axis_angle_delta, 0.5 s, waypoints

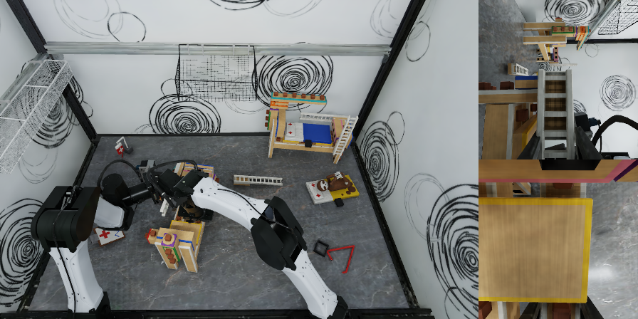R 306 59 92, 27 -4 -96, -15 -99 0, 32. L 404 148 143, 43 -90 2, -2 1 100, 31. Camera -131 -49 897, 64 -2 -77, -1 -100 1

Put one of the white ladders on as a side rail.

right position: 0.0 2.5 -0.4; rotation: 0.55 -0.17 0.82 6.2; gripper: 0.0
left position: -2.4 -2.8 0.9; rotation: 0.05 0.08 -1.00 8.2; gripper: 0.0
